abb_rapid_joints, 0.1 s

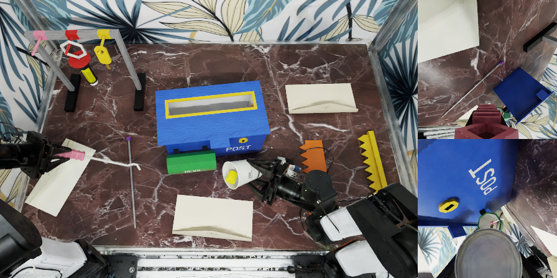R joints 24 92 4 75 -33 116, 241 -92 103, 51 84 -19, -56 15 -81, 59. L joints 38 93 68 -67 38 -25, 279 390 141, 34 -50 -80, 79 -31 53, 22. Camera 3 1 867, 40 2 -92, 0 -100 -2
T_ROB_R: MoveAbsJ [24.3,91.6,3.9,75.2,-33.4,116.3], vmax, fine, tool0;
T_ROB_R: g_MoveTo 58.6;
T_ROB_L: MoveAbsJ [38.0,92.7,68.5,-67.3,37.7,-24.6], vmax, fine, tool0;
T_ROB_L: g_MoveTo 21.6;

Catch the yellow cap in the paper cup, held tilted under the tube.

T_ROB_R: MoveAbsJ [26.2,77.6,14.7,42.7,-50.4,115.9], vmax, fine, tool0;
T_ROB_R: g_MoveTo 47.9;
T_ROB_L: MoveAbsJ [33.9,91.2,77.1,-64.9,29.4,-12.7], vmax, fine, tool0;
T_ROB_L: g_MoveTo 0.0;
